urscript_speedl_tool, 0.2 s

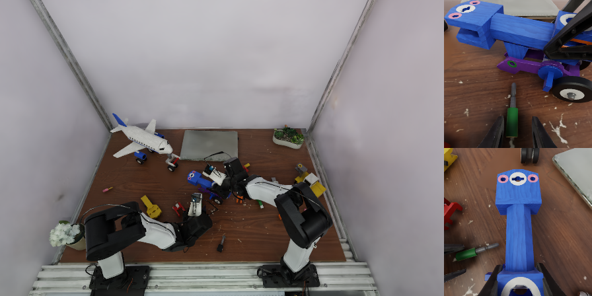R -32 822 453, -63 71 33, 45 -1 89, 36. L -87 869 375, 16 49 85, 99 -4 -15, 32. Camera 896, 0 78 63, 100 -1 0

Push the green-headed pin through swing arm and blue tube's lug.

speedl(in_tool([0.000, 0.000, 0.000, 0.00, 0.00, 0.00]), a=5) # right
rq_move(198) # right
speedl(in_tool([-0.013, -0.005, 0.017, 0.03, -0.03, 0.03]), a=5) # left
rq_move(166) # left
